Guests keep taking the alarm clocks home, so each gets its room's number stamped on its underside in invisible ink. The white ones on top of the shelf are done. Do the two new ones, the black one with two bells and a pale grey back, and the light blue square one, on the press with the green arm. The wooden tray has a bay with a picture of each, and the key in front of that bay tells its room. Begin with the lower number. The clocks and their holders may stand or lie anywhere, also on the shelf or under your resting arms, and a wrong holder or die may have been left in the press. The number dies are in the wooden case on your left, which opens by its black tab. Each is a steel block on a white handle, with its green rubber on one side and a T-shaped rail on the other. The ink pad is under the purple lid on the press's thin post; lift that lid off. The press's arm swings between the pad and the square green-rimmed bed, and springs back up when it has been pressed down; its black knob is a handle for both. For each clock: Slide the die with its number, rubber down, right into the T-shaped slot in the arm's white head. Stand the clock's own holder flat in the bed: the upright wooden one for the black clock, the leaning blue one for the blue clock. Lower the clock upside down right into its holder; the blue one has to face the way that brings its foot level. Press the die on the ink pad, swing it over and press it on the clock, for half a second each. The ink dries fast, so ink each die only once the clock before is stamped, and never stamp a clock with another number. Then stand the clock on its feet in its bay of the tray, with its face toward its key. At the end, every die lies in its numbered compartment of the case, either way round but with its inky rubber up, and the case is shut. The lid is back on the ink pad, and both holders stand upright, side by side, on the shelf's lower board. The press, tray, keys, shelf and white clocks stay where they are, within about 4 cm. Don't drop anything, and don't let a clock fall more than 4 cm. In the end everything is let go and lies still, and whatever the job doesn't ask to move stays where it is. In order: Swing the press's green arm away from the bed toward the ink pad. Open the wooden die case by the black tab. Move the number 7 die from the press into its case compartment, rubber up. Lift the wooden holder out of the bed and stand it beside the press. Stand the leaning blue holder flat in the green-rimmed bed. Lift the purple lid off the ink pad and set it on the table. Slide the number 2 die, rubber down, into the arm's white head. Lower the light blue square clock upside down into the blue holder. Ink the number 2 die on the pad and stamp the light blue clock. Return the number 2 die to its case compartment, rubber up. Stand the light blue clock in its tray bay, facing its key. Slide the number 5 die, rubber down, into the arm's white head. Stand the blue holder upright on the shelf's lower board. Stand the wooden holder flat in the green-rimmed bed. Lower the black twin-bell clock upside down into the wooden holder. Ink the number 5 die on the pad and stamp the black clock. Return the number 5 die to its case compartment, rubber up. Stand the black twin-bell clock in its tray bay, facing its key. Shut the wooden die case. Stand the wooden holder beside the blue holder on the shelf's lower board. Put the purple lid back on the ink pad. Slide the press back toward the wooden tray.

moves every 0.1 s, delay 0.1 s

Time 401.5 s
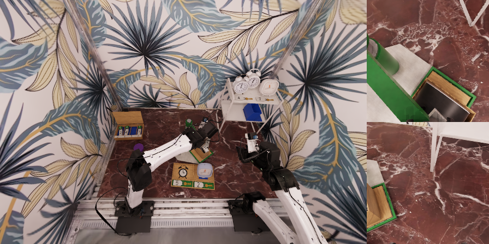C552 R586664338483558579598501521051 L529672351525576560592502460026

L473500486497526502490
L472500488497526502490
L473500490498525502490
L474500491498524502490
L482499494498517502490
